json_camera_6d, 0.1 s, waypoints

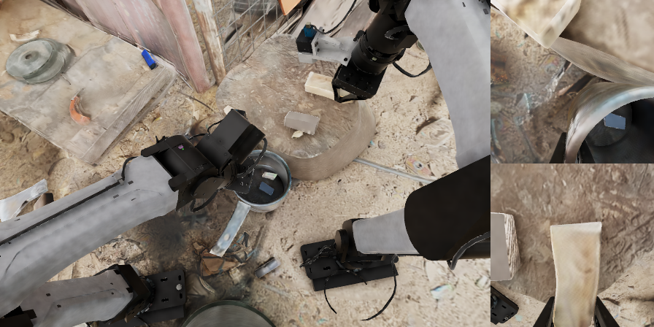R 188 -141 503, -4 24 97, 45 -86 23, 36. L -20 13 576, 20 0 98, 96 22 -19, 11. Camera 643, -5 -39 -92
{"right": {"position": [0.188, -0.141, 0.503], "rotation": [-0.891, -0.449, 0.072, 0.452, -0.862, 0.230], "gripper": 0.036}, "left": {"position": [-0.020, 0.013, 0.576], "rotation": [0.212, -0.976, -0.048, 0.957, 0.217, -0.193], "gripper": 0.011}}

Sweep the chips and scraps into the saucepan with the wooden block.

{"right": {"position": [0.180, -0.108, 0.514], "rotation": [-0.875, -0.480, 0.061, 0.474, -0.827, 0.301], "gripper": 0.025}, "left": {"position": [-0.020, 0.013, 0.576], "rotation": [0.214, -0.976, -0.033, 0.957, 0.217, -0.192], "gripper": 0.000}}
